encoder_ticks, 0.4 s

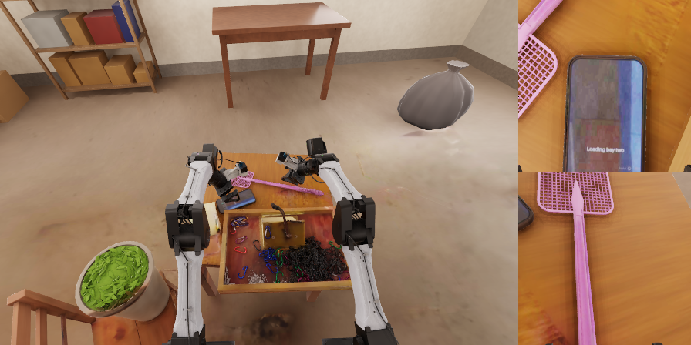R joints 6 150 140 -45 -33 -57, 611 -73 104, 42 60 -68, 90 -37 24, 56. L joints -1 145 138 -69 25 63, 538 152 87, 20 -42 -89, -91 -40 -2, 95. Camera -48 47 827, 68 -1 -73, -2 -100 -1
2114,3750,3638,1536,1670,1397,56,2037,3702,3619,1257,2331,2759,95

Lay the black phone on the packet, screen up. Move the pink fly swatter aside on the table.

2124,3771,3622,1566,1652,1400,56,2031,3723,3609,1276,2354,2761,95
